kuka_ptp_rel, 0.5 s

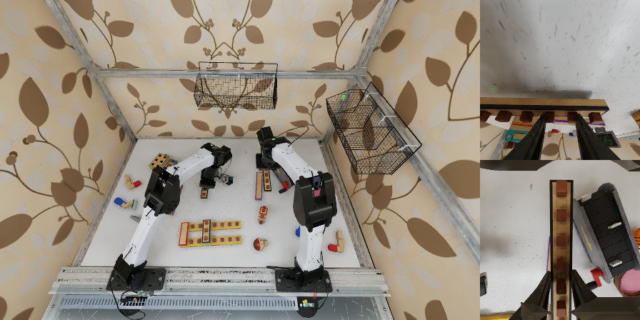R joints 17 112 96 -54 7 15, 439 -191 134, 35 -1 -94, 0 -100 1, 31. L joints -35 142 125 -82 -17 54, 393 96 49, 3 33 -94, -100 0 -4, 45. Camera -112 -76 867, 63 1 -78, 1 -100 0

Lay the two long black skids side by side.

R: GRIP(5.9)
L: PTP_REL {A1 0.05, A2 -0.30, A3 -0.27, A4 0.15, A5 0.13, A6 0.46}
L: GRIP(19.9)
